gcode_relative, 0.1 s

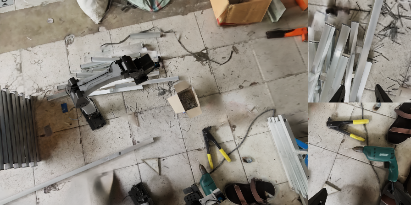R 276 -341 310, 49 1 -87, 0 -100 -1, 95. L 363 290 189, 25 8 -96, -18 -98 -13, 44. Camera 229 -34 1169, 11 16 -98, 84 -54 0

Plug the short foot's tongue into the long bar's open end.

T2 G91 G1 X8.8 Y-4.5 Z-8.7 A0.9 B1.0 C-0.6 S44.1
